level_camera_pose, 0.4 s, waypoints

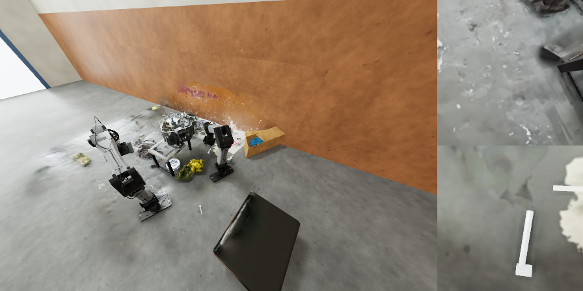R -86 817 851, -13 97 21, 95 18 -24, 27. L -586 592 533, -23 88 41, 85 -2 52, 92. Camera 903, 0 69 72, 100 0 0
R479704463487597521595518476027 L353648383477588541585498552092

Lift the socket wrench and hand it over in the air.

R480715469496600507594506465026
